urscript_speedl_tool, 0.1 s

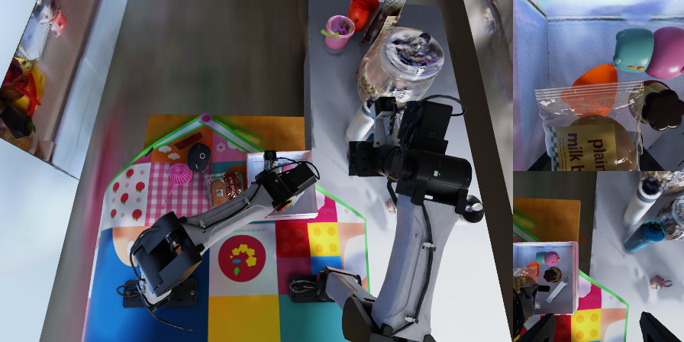R 245 586 244, -1 87 49, 100 -1 3, 71. L 46 825 224, -3 95 32, 100 1 6, 57. Camera 889, 1 94 33, 100 -1 0

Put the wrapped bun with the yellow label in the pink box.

speedl(in_tool([0.000, 0.000, 0.000, 0.00, 0.00, 0.00]), a=5) # right
rq_move(57) # right
speedl(in_tool([-0.007, 0.002, 0.029, 0.00, 0.00, 0.00]), a=5) # left
rq_move(212) # left
